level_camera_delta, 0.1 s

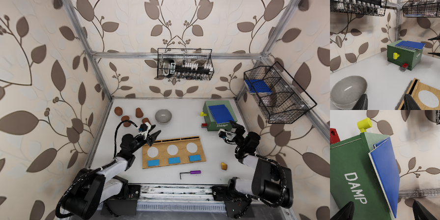R 403 747 472, -20 21 96, 26 -93 26, 73. L -55 682 413, 75 0 66, 66 -1 -75, 44. Camera 898, -1 77 63, 100 1 0

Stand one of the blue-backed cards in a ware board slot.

R504484499523475483499 L500500500500500500501
